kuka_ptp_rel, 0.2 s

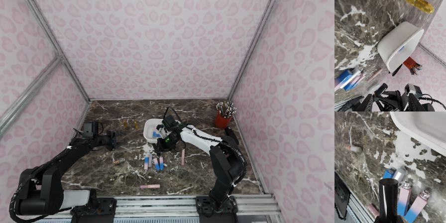R joints 35 98 69 -43 -33 18, 245 -14 110, -12 59 -80, 35 -73 -59, 19. L joints 0 76 41 -18 46 -81, 309 182 136, 41 -73 -55, 73 -10 67, 45. Camera -115 -56 885, 64 -1 -77, -1 -100 1

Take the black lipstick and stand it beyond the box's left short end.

R: PTP_REL {A1 -0.39, A2 1.93, A3 0.51, A4 2.62, A5 -6.27, A6 -0.81}
R: GRIP(0.0)
L: PTP_REL {A1 -1.31, A2 -4.11, A3 -6.73, A4 8.96, A5 1.82, A6 1.60}
L: GRIP(45.6)
